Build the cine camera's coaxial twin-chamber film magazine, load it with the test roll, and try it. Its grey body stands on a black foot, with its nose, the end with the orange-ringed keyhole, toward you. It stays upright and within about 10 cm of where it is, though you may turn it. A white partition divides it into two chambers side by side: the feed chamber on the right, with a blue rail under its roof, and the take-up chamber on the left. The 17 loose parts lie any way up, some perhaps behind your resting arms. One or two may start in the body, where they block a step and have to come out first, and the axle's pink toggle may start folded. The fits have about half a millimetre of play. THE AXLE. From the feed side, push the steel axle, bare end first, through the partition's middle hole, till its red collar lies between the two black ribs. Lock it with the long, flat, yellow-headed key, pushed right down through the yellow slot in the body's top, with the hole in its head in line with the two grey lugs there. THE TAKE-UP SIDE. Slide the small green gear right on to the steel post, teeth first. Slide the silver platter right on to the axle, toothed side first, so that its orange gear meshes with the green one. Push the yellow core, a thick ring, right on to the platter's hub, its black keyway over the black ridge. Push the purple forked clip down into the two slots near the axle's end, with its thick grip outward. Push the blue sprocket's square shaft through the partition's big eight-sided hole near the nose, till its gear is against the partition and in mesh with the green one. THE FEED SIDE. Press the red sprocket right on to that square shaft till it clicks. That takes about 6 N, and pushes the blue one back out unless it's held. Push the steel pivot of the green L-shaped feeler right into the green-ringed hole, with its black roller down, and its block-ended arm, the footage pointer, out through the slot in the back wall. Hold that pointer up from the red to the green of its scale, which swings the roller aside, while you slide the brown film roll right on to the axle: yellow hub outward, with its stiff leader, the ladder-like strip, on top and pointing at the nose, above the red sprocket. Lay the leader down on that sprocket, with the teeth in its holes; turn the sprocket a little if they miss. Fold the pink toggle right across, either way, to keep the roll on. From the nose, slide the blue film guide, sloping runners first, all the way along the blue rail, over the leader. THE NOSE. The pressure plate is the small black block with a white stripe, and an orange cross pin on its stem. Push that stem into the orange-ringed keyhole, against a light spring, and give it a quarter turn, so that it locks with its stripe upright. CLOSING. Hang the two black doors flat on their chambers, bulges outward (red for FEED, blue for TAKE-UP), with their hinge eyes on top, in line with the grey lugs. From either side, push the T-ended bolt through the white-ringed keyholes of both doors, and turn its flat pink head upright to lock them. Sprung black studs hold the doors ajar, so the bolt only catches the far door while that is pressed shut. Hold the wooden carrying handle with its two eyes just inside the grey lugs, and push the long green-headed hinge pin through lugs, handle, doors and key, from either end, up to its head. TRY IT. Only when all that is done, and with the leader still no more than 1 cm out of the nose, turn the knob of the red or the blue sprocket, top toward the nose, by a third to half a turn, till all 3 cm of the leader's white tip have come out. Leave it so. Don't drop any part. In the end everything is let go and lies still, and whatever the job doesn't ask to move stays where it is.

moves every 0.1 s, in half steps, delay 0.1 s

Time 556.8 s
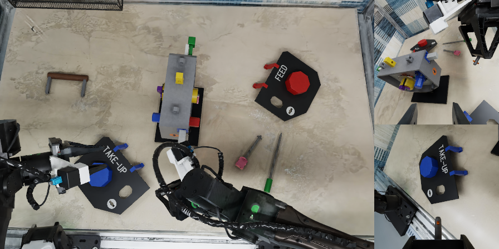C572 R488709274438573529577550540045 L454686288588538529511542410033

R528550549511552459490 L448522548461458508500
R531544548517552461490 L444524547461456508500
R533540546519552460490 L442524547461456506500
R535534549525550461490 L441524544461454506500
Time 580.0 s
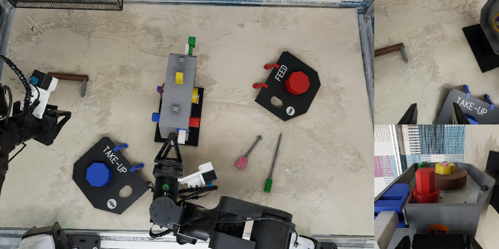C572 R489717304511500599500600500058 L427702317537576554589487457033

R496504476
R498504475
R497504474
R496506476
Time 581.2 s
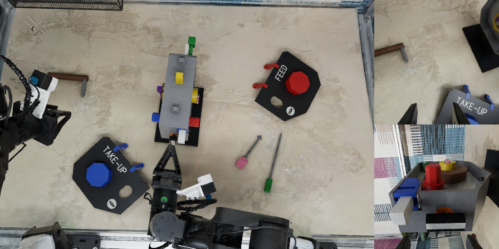C572 R489715298513500599498600500058 L427702317537576554589487457033

R495516497498498493500
R495514497
R496508499
R496504499
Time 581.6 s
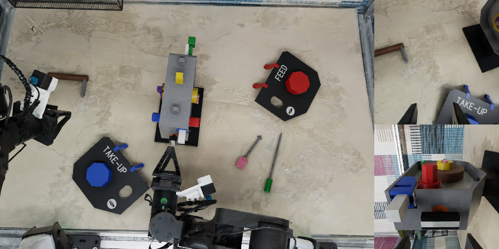C572 R489717298512501599501600499058 L427702317537576554589487457033

hold
hold
hold
hold
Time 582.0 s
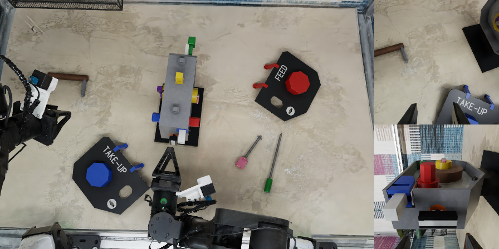C572 R489717298512501599501600499058 L427702317537576554589487457033

hold
R525496490
R555496480501498502500
R580494472
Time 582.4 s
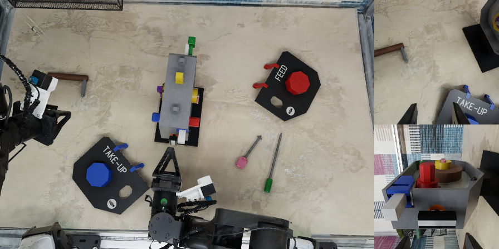C572 R491719296511501599504600498058 L427702317537576554589487457033

R566480478502498509500
R566470495500500508500
R574474509499502502500
R591482516498502493500
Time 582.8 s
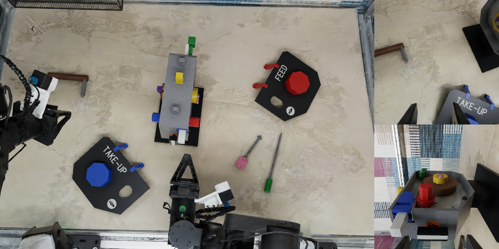C572 R502718293510501600504600498058 L427702317537576554589487457033

R566492518498502493500
R554498537496500484500
R546500554492498477500
R553500564491498471500
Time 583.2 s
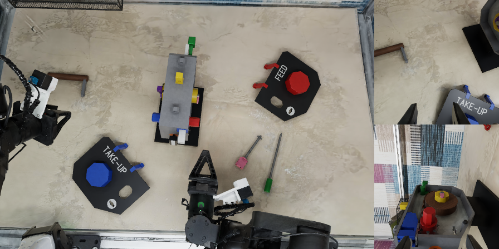C572 R513717298512503599511599496058 L427702317537576554589487457033

R552500568488496468500
R548506569485494463500
R543508565484492460500
R545510564484492460500
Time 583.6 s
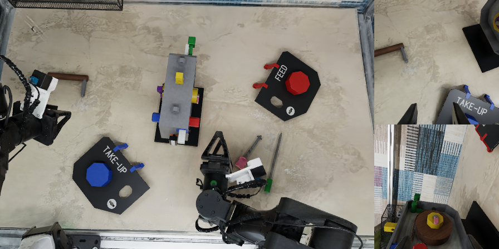C572 R522717310515507599524596490058 L427702317537576554589487457033

R547512562482490460500
R552512562481490462500
R557508557481490464500
R558506553480488466500
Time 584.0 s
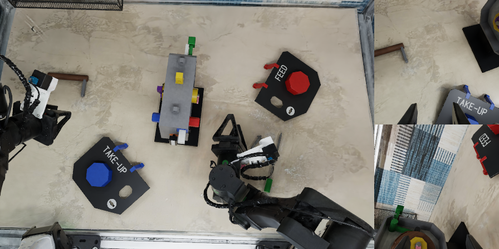C572 R531720321517514598541589481058 L427702317537576554589487457033

R560508553480488466500
R538504535484488473500
R539504533484488475500
R544500539484488475500
